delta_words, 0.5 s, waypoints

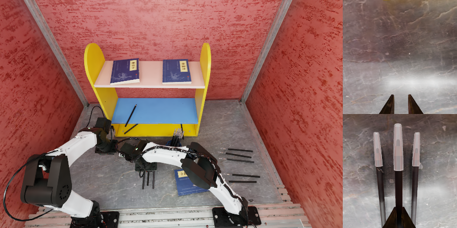R -121 813 348, 1 98 20, 100 -2 3, 7. L -319 780 424, -1 97 23, 100 0 3, 18. Camera 855, 0 75 66, 100 0 0

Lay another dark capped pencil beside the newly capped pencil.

R left 2 down 11 tipaway 0 close 7 L right 0 tipaway 0 open 1
